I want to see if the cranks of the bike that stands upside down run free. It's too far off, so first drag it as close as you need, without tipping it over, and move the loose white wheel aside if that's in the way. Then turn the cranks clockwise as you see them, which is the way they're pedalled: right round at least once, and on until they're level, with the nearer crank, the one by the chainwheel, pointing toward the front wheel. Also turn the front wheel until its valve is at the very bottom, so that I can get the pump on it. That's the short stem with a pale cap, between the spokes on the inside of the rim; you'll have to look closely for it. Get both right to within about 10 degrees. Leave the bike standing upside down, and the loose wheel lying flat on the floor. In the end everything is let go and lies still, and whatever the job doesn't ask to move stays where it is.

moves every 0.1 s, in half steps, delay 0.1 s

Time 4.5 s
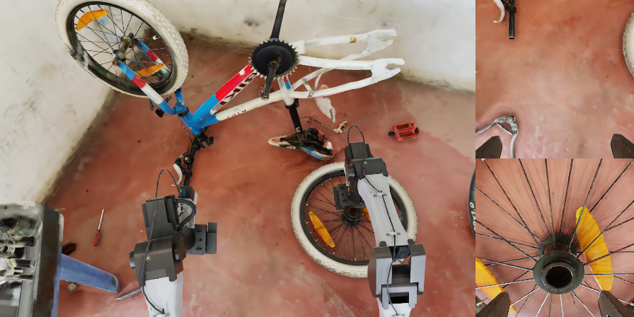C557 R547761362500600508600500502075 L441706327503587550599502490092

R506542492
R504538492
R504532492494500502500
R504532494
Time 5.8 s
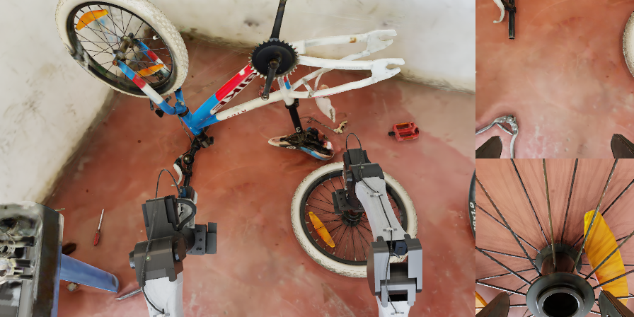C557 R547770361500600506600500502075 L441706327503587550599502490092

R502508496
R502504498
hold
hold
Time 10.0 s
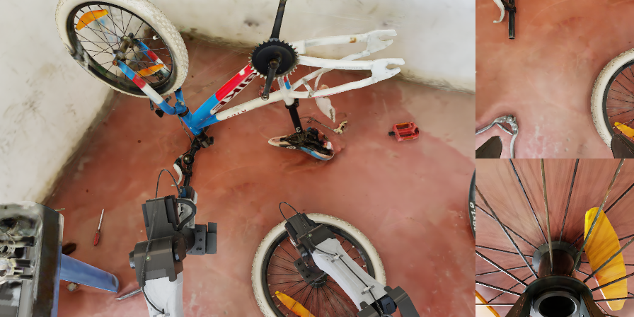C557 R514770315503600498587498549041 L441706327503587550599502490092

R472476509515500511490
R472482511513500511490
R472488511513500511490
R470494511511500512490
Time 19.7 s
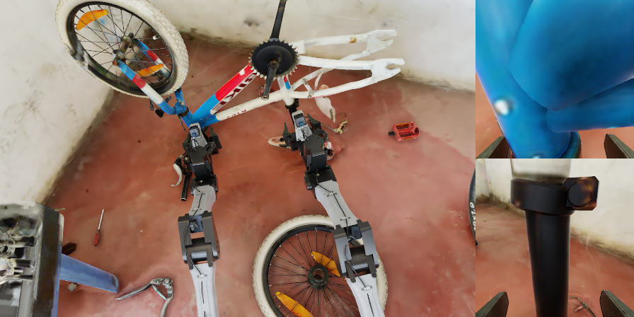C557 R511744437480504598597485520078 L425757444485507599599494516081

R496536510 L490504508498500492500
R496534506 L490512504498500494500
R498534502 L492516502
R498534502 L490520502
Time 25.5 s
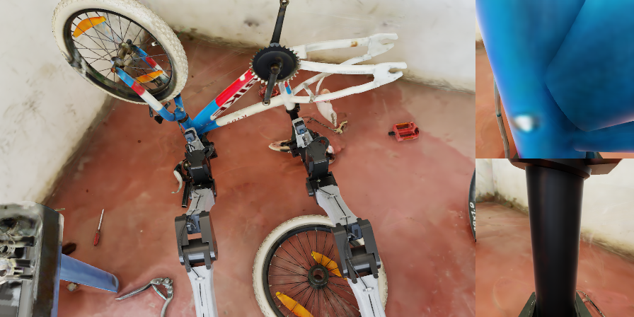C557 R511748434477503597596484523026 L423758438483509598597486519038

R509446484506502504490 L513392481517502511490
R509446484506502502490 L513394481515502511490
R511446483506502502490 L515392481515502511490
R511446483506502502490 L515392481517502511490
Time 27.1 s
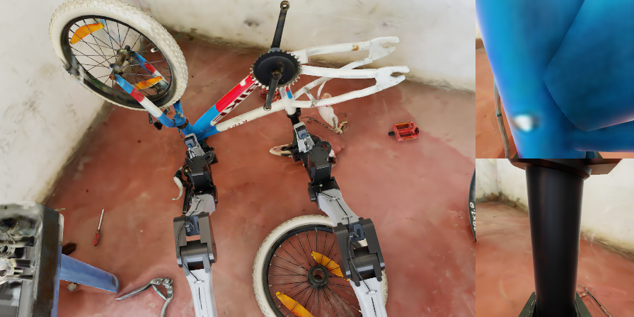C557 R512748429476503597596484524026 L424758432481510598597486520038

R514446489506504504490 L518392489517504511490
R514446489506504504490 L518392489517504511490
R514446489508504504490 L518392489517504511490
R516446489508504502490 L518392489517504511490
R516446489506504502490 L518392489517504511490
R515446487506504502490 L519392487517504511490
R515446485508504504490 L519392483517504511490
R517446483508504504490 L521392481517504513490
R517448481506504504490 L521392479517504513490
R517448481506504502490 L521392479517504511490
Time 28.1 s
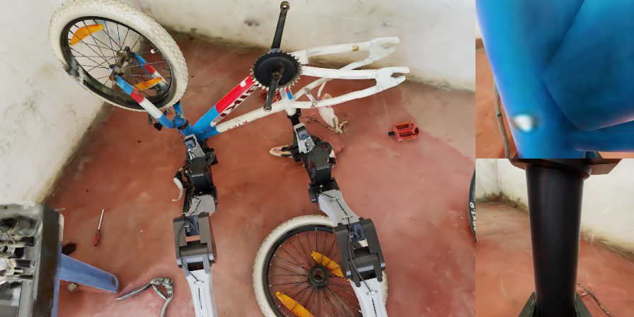C557 R512748428475503597596484525026 L424758431481510598597486521038

R517446483506504502490 L521392479517504511490
R519446483508504502490 L521392481517504513490
R519446483508504504490 L523392481517504513490
R519446481508506504490 L523392481517506511490
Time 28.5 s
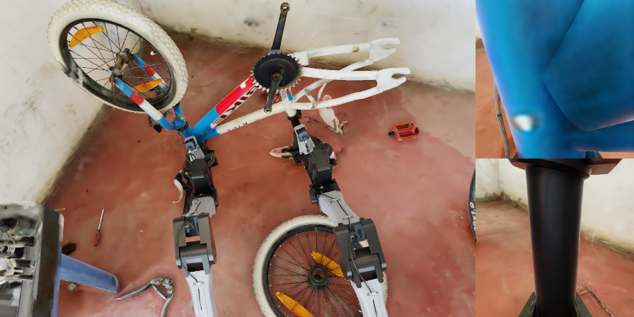C557 R512748427475503597595484525026 L424758430480510598597486521038

R519448481506506504490 L523392479517506511490
R519448481506506502490 L523390479517506513490
R521446483506506502490 L525390481517506513490
R521446483508506502490 L525390481517506513490
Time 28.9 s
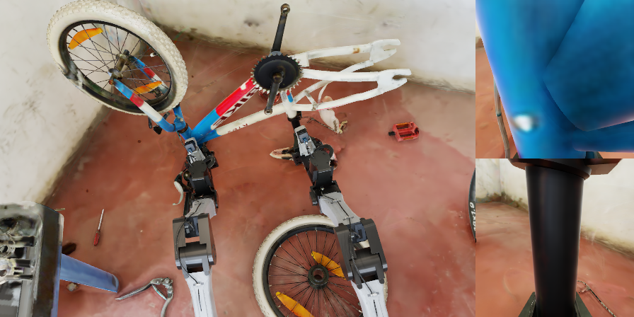C557 R512748426474503597595484526026 L424758428480510597597486522038

R521446483508506504490 L525390481517506513490
R521446481508506504490 L525390479517506513490
R523448481506506504490 L525390479517506513490
R523448483506506502490 L527390479517506513490
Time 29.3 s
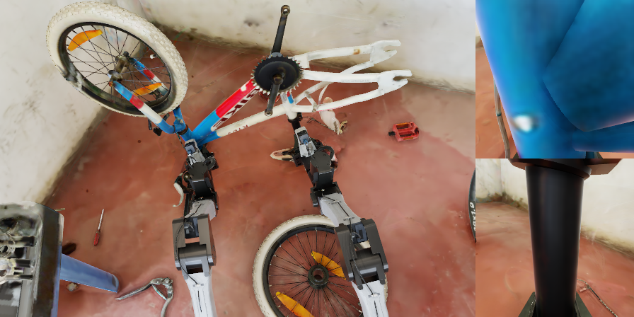C557 R512748424474502597595484526026 L424758426479510597597486522038

R523446483506506502490 L527390481517506513490
R523446483508506504490 L527390481517506513490
R523446481508506504490 L527390479519508513490
R523448481508506504490 L527390479519508513490
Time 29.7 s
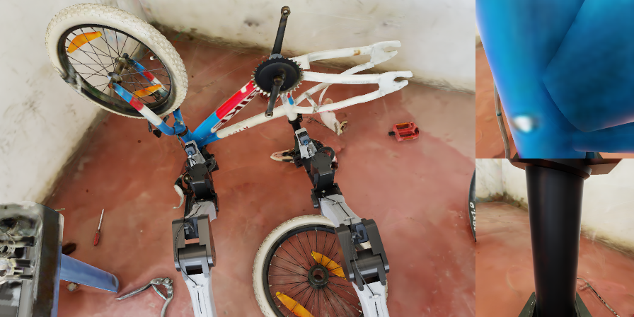C557 R512748423474503596595484526026 L424758425479510597596486523038

R525448483508508502490 L529390479517508513490
R525448483506508502490 L529390481517508513490
R525448483506508504490 L529390481519508513490
R527446483508508504490 L529390479519508513490
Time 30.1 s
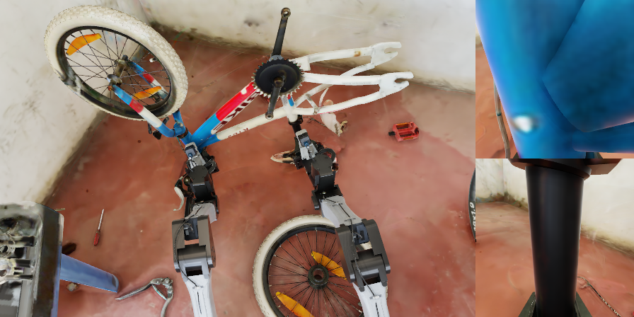C557 R512748422473503596595484527026 L424758423478511597596486523038

R527448481508508504490 L531390479519508513490
R527448481508508502490 L531390479517508513490
R527446483506508502490 L531390481517508513490
R527448483506508504490 L531390481519508513490
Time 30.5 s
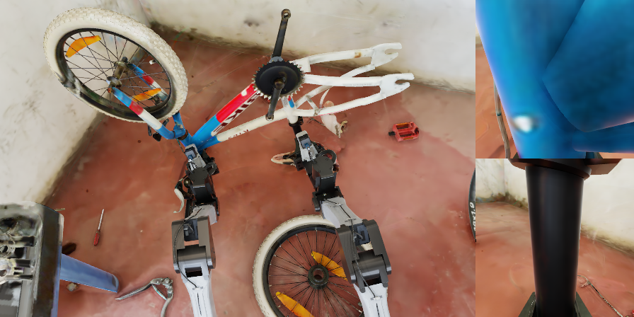C557 R512748421473503596595484527026 L424758421478511597596486524038

R527446483508508504490 L531390481519508513490
R529446481508508504490 L533390478519510513490
R529448481508508504490 L533390478519510513490
R529448483508510504490 L533390478519510513490
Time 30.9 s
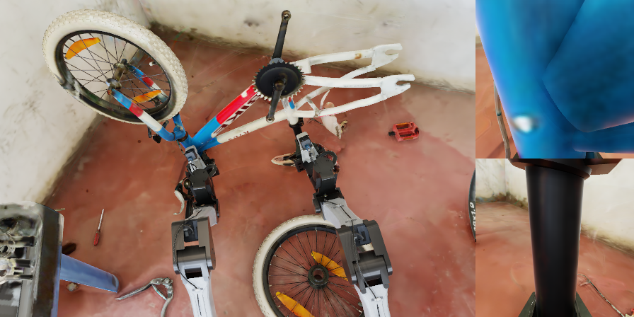C557 R512748419472503596595484528026 L425758419477511597596486524038

R529448483508510504490 L533390480519510513490
R531448483506510504490 L535390480519510513490
R531448483506510504490 L535390480519510513490
R531448483508510504490 L535390480519510513490
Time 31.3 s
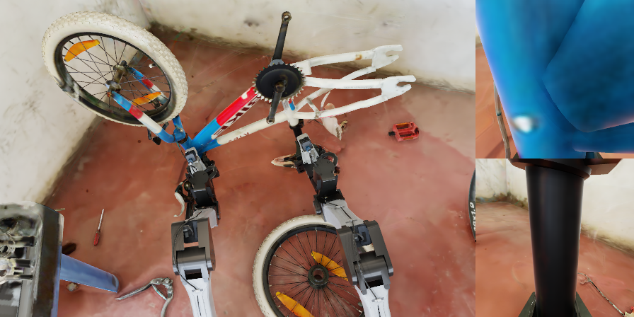C557 R513748418472503596595484528026 L425758418477511597596486525038

R531446483508510504490 L535388478519510513490
R531448483508510504490 L535390478519510513490
R533448482508510504490 L537388478519510513490
R533448482508510504490 L537390480519512513490
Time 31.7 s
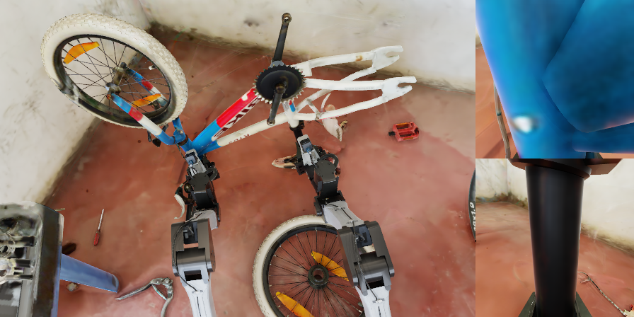C557 R513748417471503596594484529026 L425758416476511597596486525038

R533448482508510504490 L537388480519512513490
R533448482508510504490 L537388480519512513490
R535448480506510504490 L539388478519512513490
R535448480506512504490 L539388478519512513490
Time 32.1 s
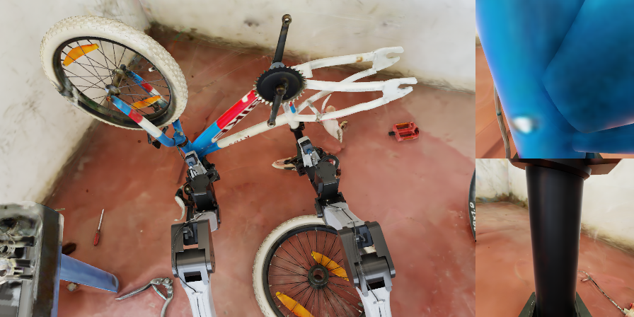C557 R513748415471502596594484529026 L425758414476511596596486526038

R535446482508512504490 L539388480519512513490
R535448482508512504490 L539388480521512513490
R535448482508512504490 L539388480521512513490
R535448484508512504490 L539388482521512513490
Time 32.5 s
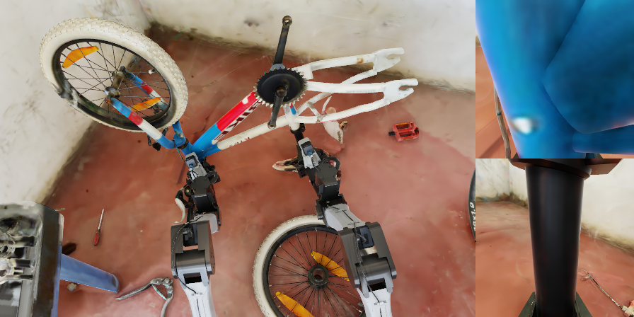C557 R513748414471503596594484529026 L425758412475512596596486526038

R536448488508512504490 L537388486521512513490
R536448490508512504490 L538388490521514513490
R536448490508512504490 L538388490521514513490
R534448490508512504490 L538388490521514513490
R534448490508512504490 L540388490521514513490
R534448490508512504490 L538388490521514513490
R534448490508512504490 L538388490521514513490
R536448488508512504490 L539388486521514513490
R535448484508512504490 L539388482521512513490
R537448482508512504490 L541388480521512513490
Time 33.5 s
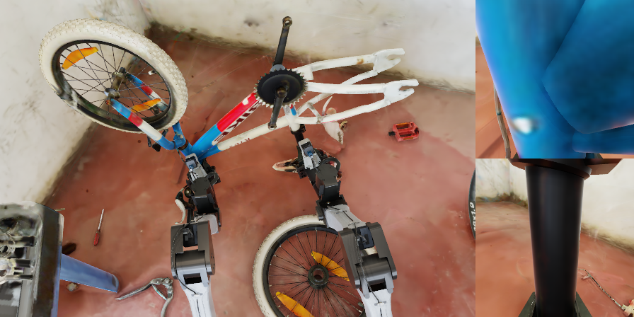C557 R513748413470503596594484530026 L425758411475512596595486526038

R537448482508512504490 L541388480521514513490
R537448482508512504490 L541388480521514515490
R539448482508512504490 L541388480521514515490
R539448482508512504490 L541388480521514513490
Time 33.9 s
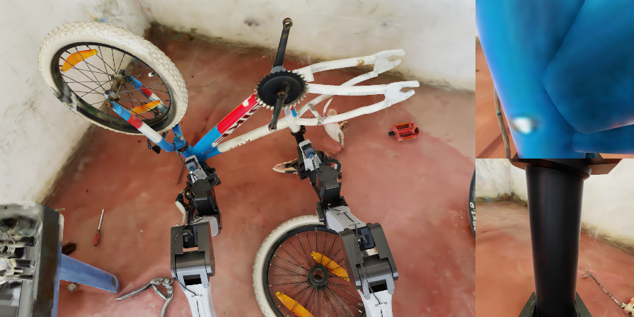C557 R513748412470503595594484530026 L425758410475512596595486527038

R539448482508512504490 L543388480521514513490
R539448482508512504490 L543388480521514515490
R539448482508512504490 L543388480521514515490
R539448482508512504490 L543388478521514513490
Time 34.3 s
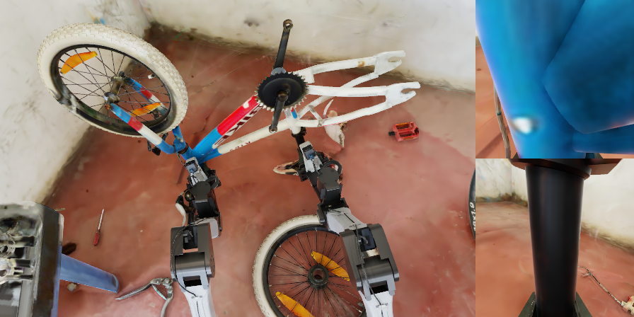C557 R513748411470503595594484530026 L426758408474512596595486527038

R539448482508512504490 L543388480521514515490
R541448482508514504490 L543388480521514515490
R541448482508514504490 L545388480521514515490
R541448482508514504490 L545388480521514515490
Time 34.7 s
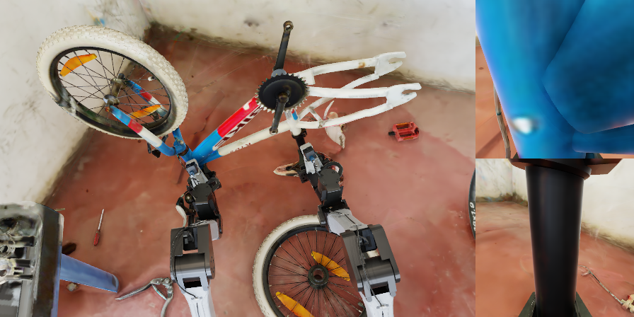C557 R514748409469503595594484531026 L426758406474512596595486528038

R541448482508514504490 L545386480521514515490
R541448484508514504490 L545386480521514515490
R543448484508514504490 L545386480521516515490
R543448484508514504490 L545388480521516515490
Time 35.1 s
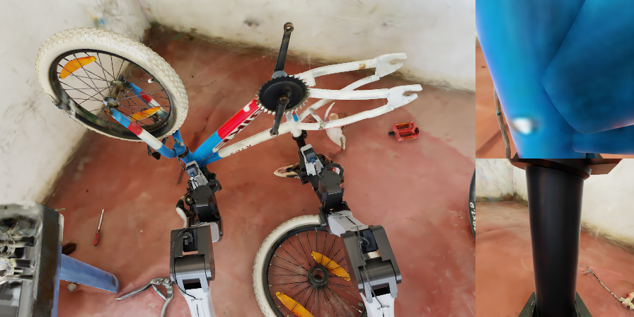C557 R514748408469503595594484531026 L426758404474512596595486528038

R543448482508514504490 L547386480521516515490
R543448482508514504490 L547386480521516515490
R543448482508514504490 L547386480521516515490
R543448484508514504490 L547386480521516515490
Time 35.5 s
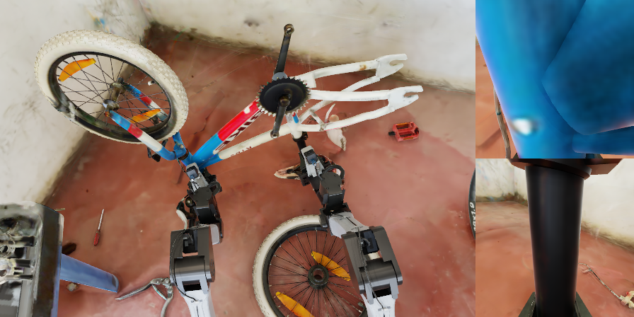C557 R514748406468503595594484532026 L426758402473513595595486529038

R545448484508514504490 L547386480523516515490
R545448484508514504490 L547386480523516515490
R545448482508516504490 L549386480523516515490
R545448484508516504490 L549386480523518515490
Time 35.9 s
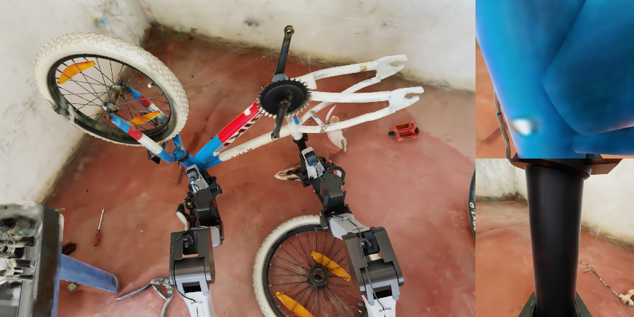C557 R514748405468503595593484532026 L427758400473513595595486529038

R545448484508516504490 L549386482523518515490
R545448484508516504490 L549386482523518515490
R547448484508516504490 L549386482523518515490
R547448482508516504490 L549386480523518515490
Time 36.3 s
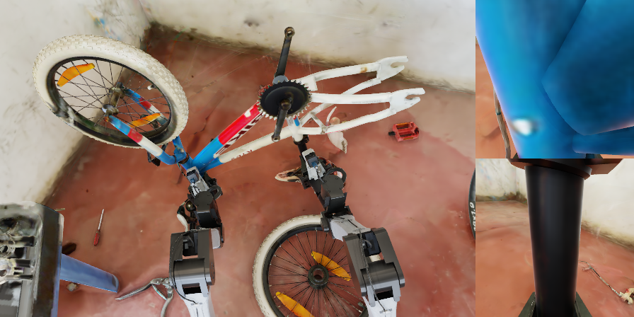C557 R514748404468503595593484532026 L427758399472513595595486529038

R547448484510516504490 L549386480523518515490
R547448484510516504490 L549386480523518515490
R547448484510516504490 L551386482523518515490
R547448484508516504490 L551386482523518515490
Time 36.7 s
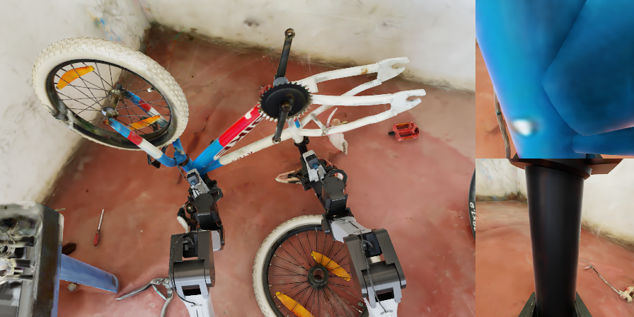C557 R515748402467503594593484533026 L427758397472513595594486530038

R547448484508516504490 L551386482523518515490
R547448484508516504490 L551386482523518515490
R549448484510516504490 L551386482523518515490
R549448484510516504490 L551386482523518515490
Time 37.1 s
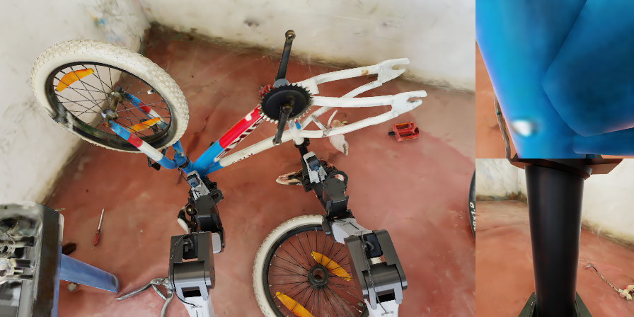C557 R515748401467503594593484533026 L427758395471513595594486530038

R549450484508518504490 L553384482523518517490
R549448484508518504490 L553384482523518517490
R549448484510518504490 L553384482525520517490
R549448484510518504490 L553384482525520517490
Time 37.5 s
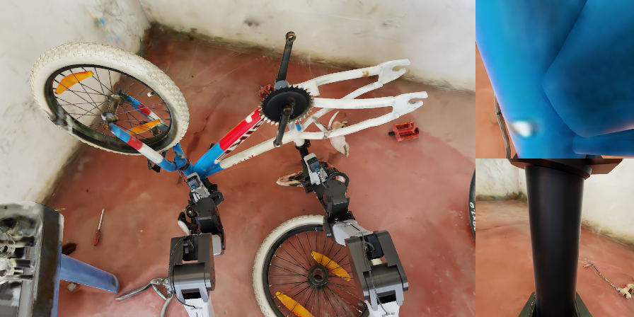C557 R515748400466503594593484534026 L428758393471514595594486531038

R549448484510518504490 L553384482525520517490
R549450484508518504490 L553386482523520517490
R549448484508518504490 L553384482525520517490
R551448484510518504490 L555384481525520517490
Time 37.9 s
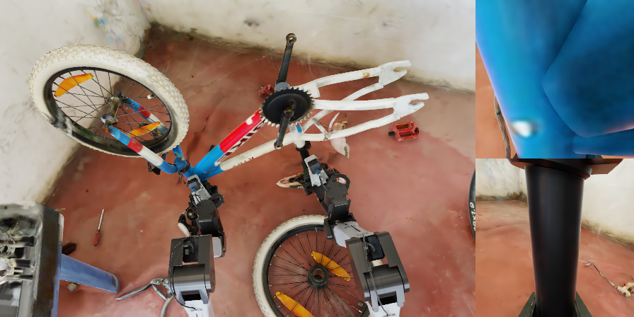C557 R515748398466503594593484534026 L428758391471514595594486531038

R551448484510518504490 L555384481525520517490
R549448488510518504490 L553384486525520517490
R550448490510518504490 L554384490525520517490
R550448492510518504490 L554384494525520517490
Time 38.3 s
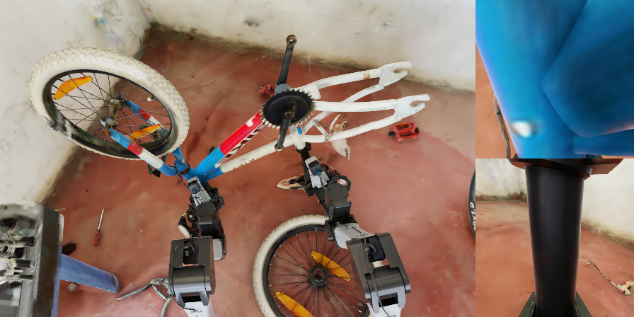C557 R516748397466503594593484534026 L428758389470514594594486532038

R550448492508518504490 L554384494525520517490
R550448492510518504490 L552384494525520517490
R550448492510518504490 L552384494525520517490
R550448492508518504490 L554384494525520517490
R550448492510518504490 L554384494525520517490
R550448490510518504490 L554384490525520517490
R549448488510518504490 L553384486525520517490
R551448486510518504490 L555384483525520517490
R551450484508518504490 L555384483525520517490
R551450484508518504490 L555384483525522517490
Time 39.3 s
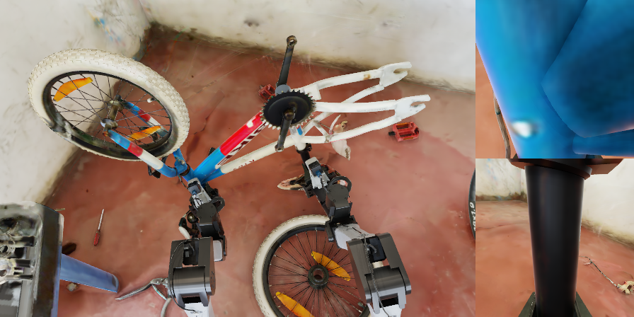C557 R516748396465503594592484535026 L428758388470514594594486532038

R551448484510518504490 L555384483525522517490
R551448484510518504490 L557384483525522517490
R553450484510518504490 L557384483525522517490
R553450484510520504490 L557384483525522517490
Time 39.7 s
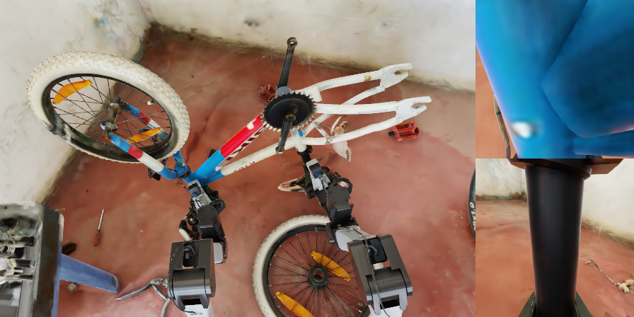C557 R516748395465503594592484535026 L429758386469515594594486533038

R553450484510520504490 L557384483525522517490
R553450486508520504490 L557384483525522517490
R553450486508520504490 L557384483527522517490
R553450486510520506490 L557384483527522517490
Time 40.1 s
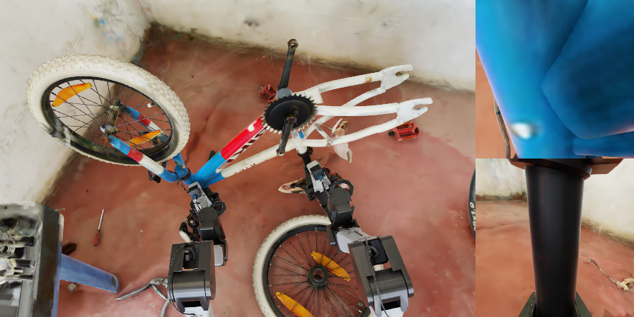C557 R516748393465503594592484535026 L429758384469515594593486533038

R553450486510520506490 L557384483527522517490
R553450486510520504490 L557384483525522517490
R553450486508520504490 L557384483525522517490
R553450486508520504490 L557382483527522519490
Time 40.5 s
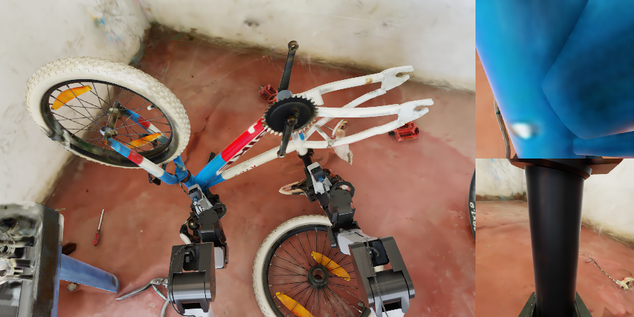C557 R517748392464503593592484536026 L429758382469515594593486534038

R555450485510520506490 L559382485527524519490
R555450485510520506490 L559382485527524519490
R555450483510520506490 L559382485527524519490
R555450483508520504490 L559382485527524519490
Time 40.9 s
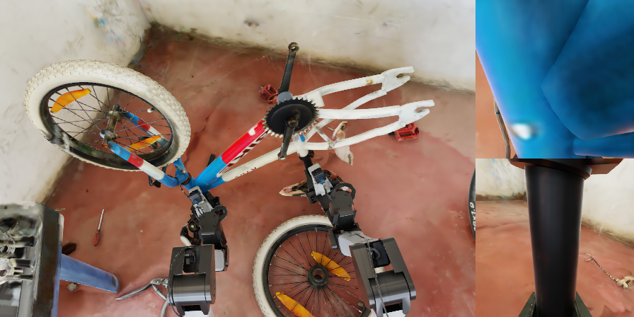C557 R517748390464503593592484536026 L430758380468516593593486534038

R555450485508520504490 L559382485527524519490
R555450485510520504490 L559382487527524519490
R555450485510520506490 L559382487527524519490
R555450485510520506490 L559382485527524519490
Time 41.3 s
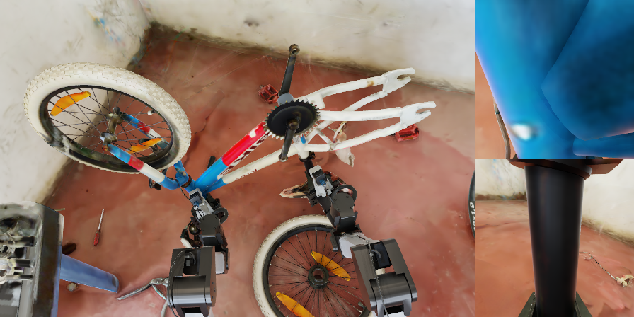C557 R517748389464503593592484536026 L430758378468516593593486534038

R555450485510522506490 L559382485527524519490
R555450485510522506490 L559382485527524519490
R555450485508522506490 L559382487529524519490
R555450485508522504490 L559382487529526519490
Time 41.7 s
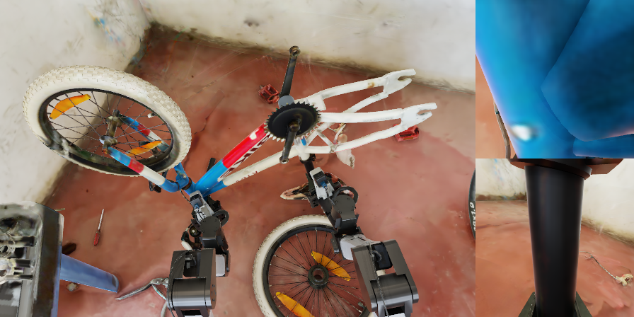C557 R517748387463503593592484537026 L430758376467516593593486535038

R555450485510522506490 L559382487529526519490
R557450485510522506490 L561382487529526519490
R557450485510522506490 L561382487529524519490
R557450485510522506490 L561382487529524519490
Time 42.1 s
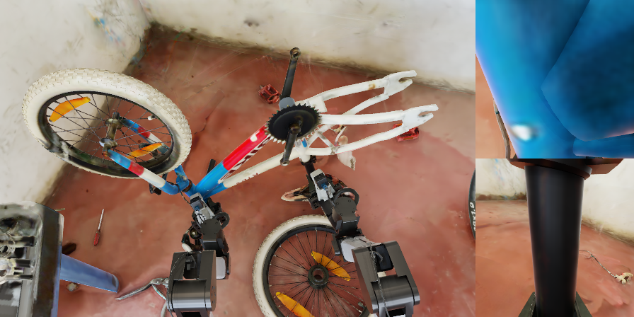C557 R518748386463503593591484537026 L431758375467516593593486535038

R557450485508522506490 L561382487529526519490
R557450485508522506490 L559382487529526519490
R557450485510522506490 L559382487529526519490
R552456490508522504490 L556394489527526519490
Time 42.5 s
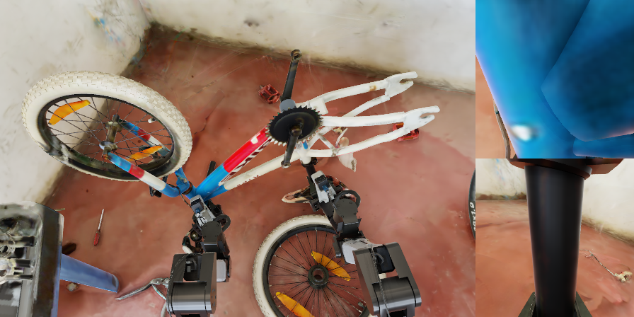C557 R518748384463503593591484537026 L431758373467516593592486536038

R546464492506522504490 L550406494525526519490
R540470496504524504490 L544422496523526517490
R536476496502524502490 L540434498521526517490
R532480497502524502490 L536442500519528517490
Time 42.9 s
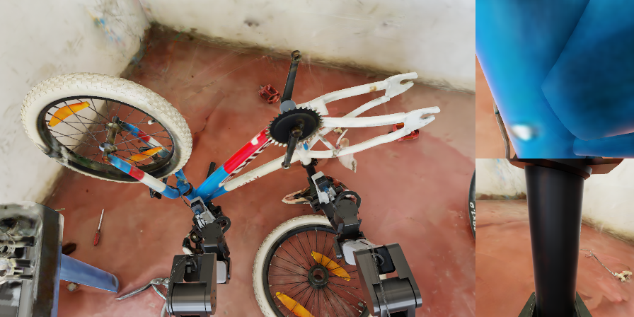C557 R518748384463504593591484538026 L431758372467516593592486535038

R532480499502524502490 L534446500517526515490
R532484499500526502490 L532452503515526515490
R532486501500526502490 L532458503513526515490
R530490501498526502490 L532462505511526514490
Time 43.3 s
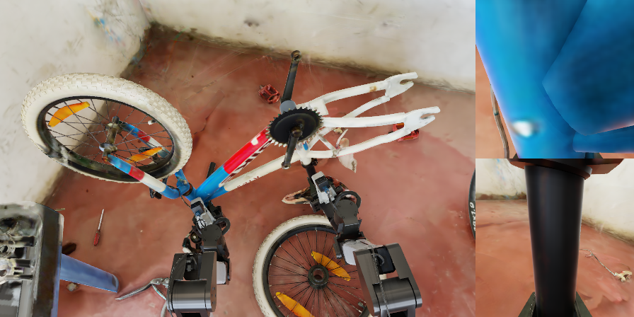C557 R518748384463504593591484538026 L431758372468514594593486534038

R530492501498526500490 L530468505509524514490
R526494501498526500490 L528474505509524514490
R524496503496526500490 L526480505507524514490
R524496503496526500490 L526478505505524512490
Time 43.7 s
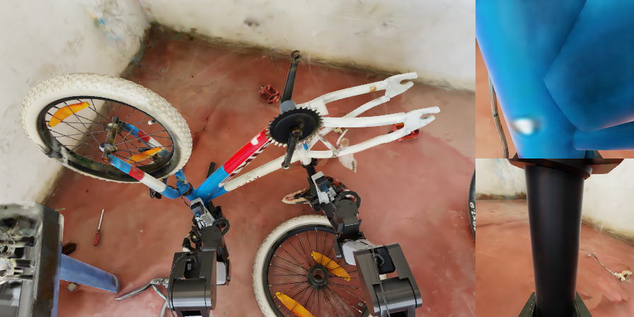C557 R518748384463504593591484537026 L431758372469512594594486532038

R524496503498526500490 L526478505505522512490
R524496503498526500490 L526478505505522512490
R526496503498526500490 L526478505505522512490
R524496503498524502490 L526478505505522512490
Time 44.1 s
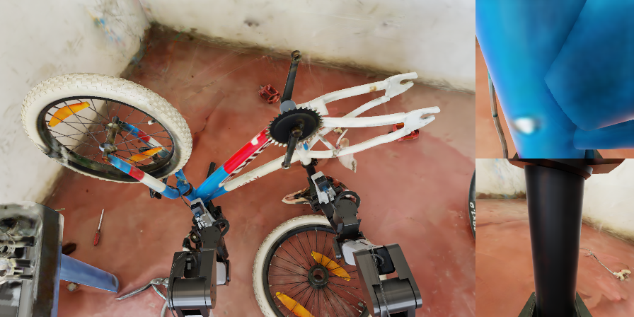C557 R518748384464504593592484537026 L432758372470512595594486532038

R524496503498524502490 L526478505505522512490
R524496503498524500490 L526480505505522512490
R524496501498524500490 L526480505505520512490
R524496501498524502490 L526480505503520512490
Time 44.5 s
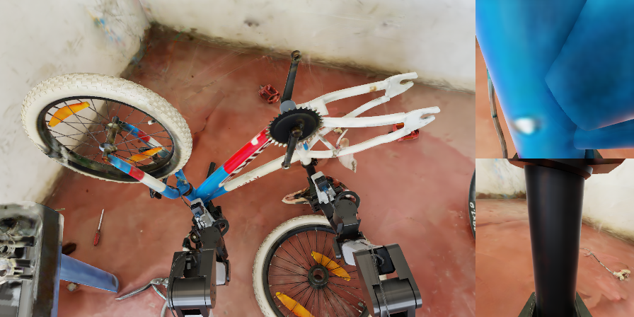C557 R518748384464504593592483536026 L432758372470511595594485531038

R524496503498524502490 L524480505503520512490
R524496503498524502490 L524480505503518512490
R524496503498524502490 L524480505503518512490
R524496503498524502490 L524480505503516512490
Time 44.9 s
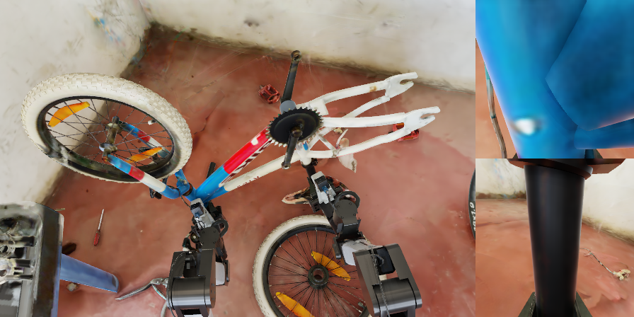C557 R518748384464504593592483536026 L432758372472511595594485530038

R524496501498524502490 L524480505503516512490
R512502499500512500540 L512490501500506506540
R498506498502498500540 L500500498498496498540
R498506498502498500534 L498500498498492496539
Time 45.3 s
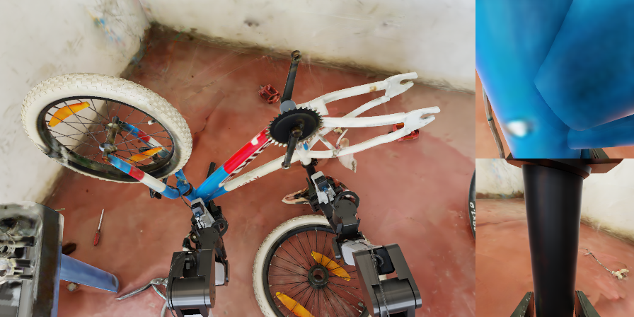C557 R519748384465504594592483535049 L433757372475510596596489526060

R496504496502496500506 L486508495499484486509
R507486472 L488498466499482484500
R516472445 L495486440499482482500
R523468423 L504480418499482482500
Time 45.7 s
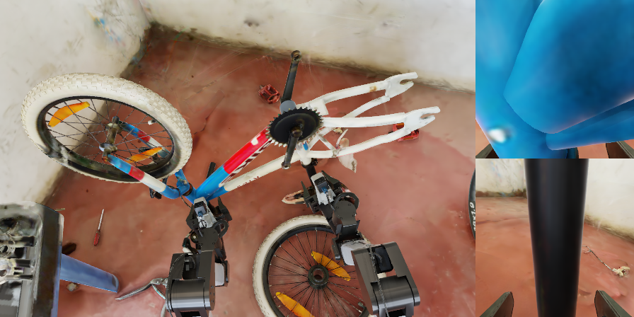C557 R519751383465506593592484536069 L434756371478509597597493523084

R523454437506498500500 L499490434499482482500
R525438437510500502500 L493496432497478482500
R525444429508500502500 L489496424495478482500
R528444417506498500500 L492484414497478482500
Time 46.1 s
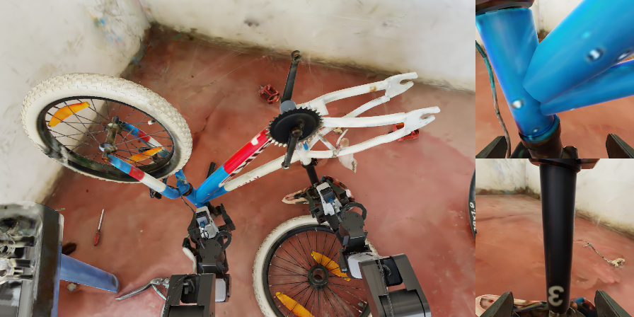C557 R522748373465507593592484536069 L438750360480509598598493521084

R523450437508498500500 L485486435499476482500
R515430431510500504500 L471464433503478486500
R506418420510502508500 L459446424507480488500
R494384420515504513500 L441408429518482491500
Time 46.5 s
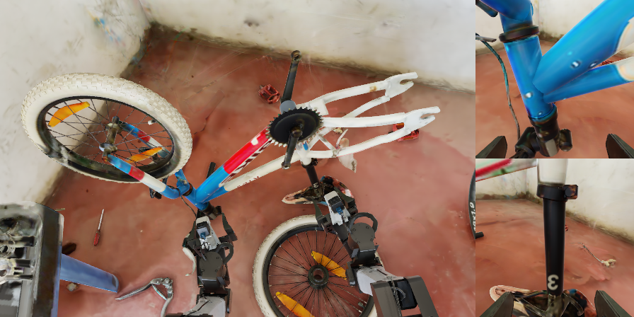C557 R525741364465505593592483536069 L440742350480508598598493521084

R485364435521506517500 L428394447520484493500
R474366447519506521500 L426402463516490493500
R476374453515510523500 L431386473520496495500
R478366459517512523500 L435368479526500495500
